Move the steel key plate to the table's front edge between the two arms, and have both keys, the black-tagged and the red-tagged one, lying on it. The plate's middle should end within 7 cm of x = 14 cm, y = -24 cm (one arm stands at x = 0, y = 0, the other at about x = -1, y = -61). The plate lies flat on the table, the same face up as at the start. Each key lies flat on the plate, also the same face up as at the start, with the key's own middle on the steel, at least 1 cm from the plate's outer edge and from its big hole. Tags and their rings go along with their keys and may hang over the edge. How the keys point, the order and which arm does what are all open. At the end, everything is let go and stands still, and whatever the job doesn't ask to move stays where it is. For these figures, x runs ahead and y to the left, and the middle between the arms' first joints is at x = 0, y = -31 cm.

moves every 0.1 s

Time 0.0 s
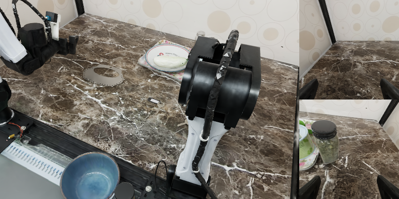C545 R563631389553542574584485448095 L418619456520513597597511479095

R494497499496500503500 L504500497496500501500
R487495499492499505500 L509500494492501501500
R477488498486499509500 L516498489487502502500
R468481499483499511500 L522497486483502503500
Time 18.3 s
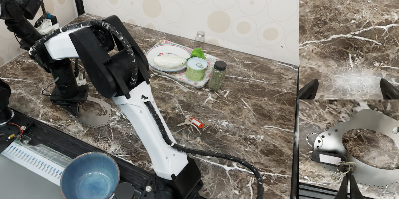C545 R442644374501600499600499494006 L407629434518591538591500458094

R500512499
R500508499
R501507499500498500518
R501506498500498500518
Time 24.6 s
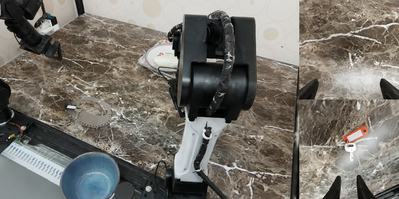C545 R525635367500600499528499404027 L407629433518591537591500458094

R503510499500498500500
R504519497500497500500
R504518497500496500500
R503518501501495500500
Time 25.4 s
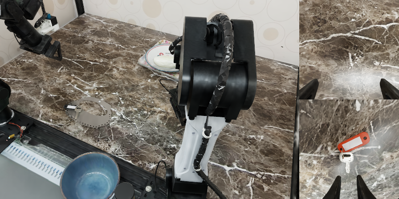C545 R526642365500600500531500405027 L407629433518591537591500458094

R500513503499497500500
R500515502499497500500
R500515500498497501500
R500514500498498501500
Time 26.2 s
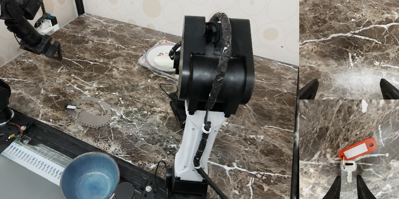C545 R527647366500600501532501405028 L407629433518591537591500458094

R499506499498498501500
R499506498498498501500
R499506498498498501500
R499506498497498501500
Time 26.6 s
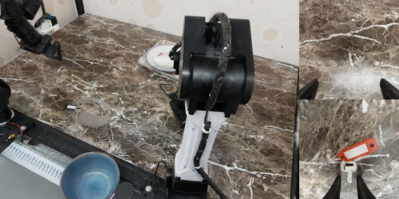C545 R527647366500600502532501405028 L407629433518591537591500458094

R499505498498498501500
R499505499498498501500
R499505499498498501500
R499505499498498501500
R499505499498498501500
R499505498498498501500
R499504498498498501500
R498503499
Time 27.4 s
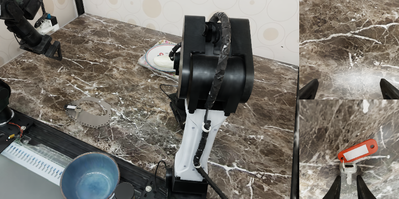C545 R527648366500600501533501406028 L407629433518591537591500458094

R498502499
R499502499
R499502499
R498502499
R498502499
R499502499
R499502499
R498502499
R498502499
R499504499498499500495
R499506499499499500495
R499506499499499501492
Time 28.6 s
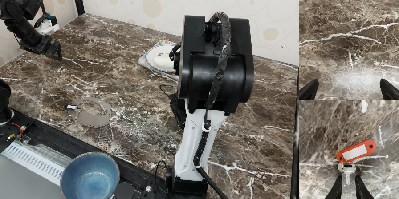C545 R527648365500600500534500406023 L407629433518591537591500458095

R498506501499499501492
R498506501499499501492
R498506501500499501492
R497506501500499501493
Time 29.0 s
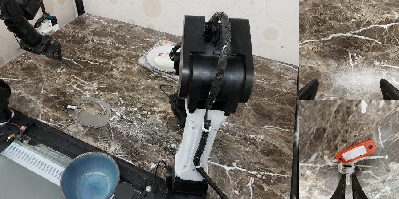C545 R527648365501600500534500406011 L407629433518591537591500458095

R497506501500500501495
R497506501499500501495
R497506501499500501495
R497498501499500501495
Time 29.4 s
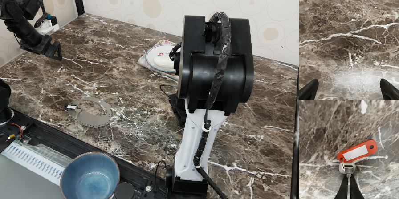C545 R527648365501600500534500406006 L407629433518591537591500458095

R497490501500500501495
R497475501499500501495
R496459501500500501506
R480451504501496501500
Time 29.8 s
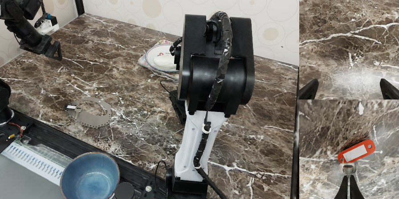C545 R527642366501600500534500406006 L407629433518591537591500458095

R463452501501493501500
R451469496498490501500
R450484493497490501500
R454493494497491501500
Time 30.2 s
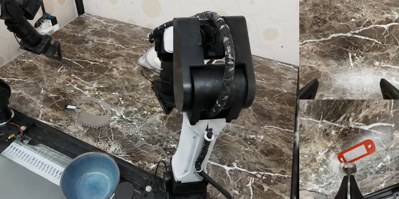C545 R514634367500600501545500411006 L407629433518591537591500458095

R455495497498491501500
R454496501499491501500
R453498503500491501500
R453498502500491501500
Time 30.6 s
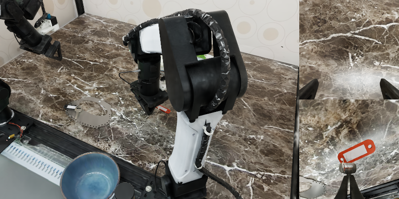C545 R499634366501600499558499419006 L407629433518591537591500458095

R452498503500491501500
R453498504500491501500
R452498504500491501500
R452499503500490501500
